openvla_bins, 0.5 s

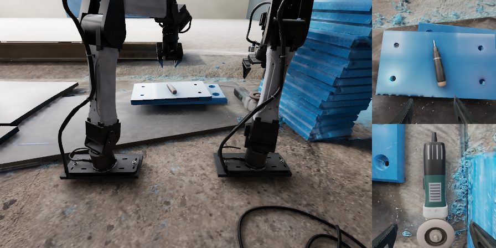R 311 -219 849, -6 64 76, 99 -6 14, 90. L -75 -257 809, -12 41 90, 98 -8 16, 51. Camera 427, 2 -84 -54

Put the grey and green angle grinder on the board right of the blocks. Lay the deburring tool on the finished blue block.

128 127 128 129 128 128 254 128 128 128 128 128 128 145
